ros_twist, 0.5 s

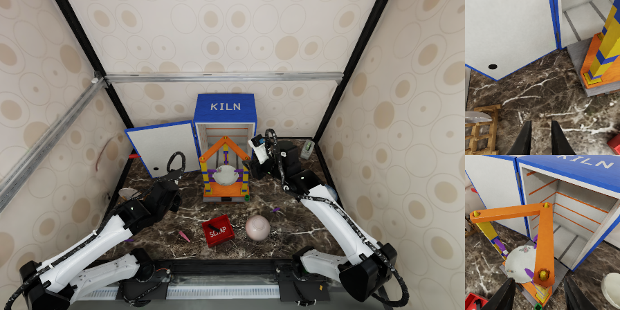R 320 -106 326, 68 59 -43, 65 -76 0, 50. L 249 201 209, 77 -1 -64, -21 -95 -25, 21. Camera -145 -36 907, 64 0 -77, -1 -100 0

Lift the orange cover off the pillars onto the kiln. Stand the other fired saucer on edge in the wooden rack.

right_twist: {linear: {x: 0.055, y: 0.042, z: -0.015}, angular: {x: 0.02, y: -0.02, z: -0.02}}
right_gripper: {position: 0.050}
left_twist: {linear: {x: 0.005, y: -0.039, z: -0.004}, angular: {x: 0.25, y: -0.01, z: -0.30}}
left_gripper: {position: 0.022}
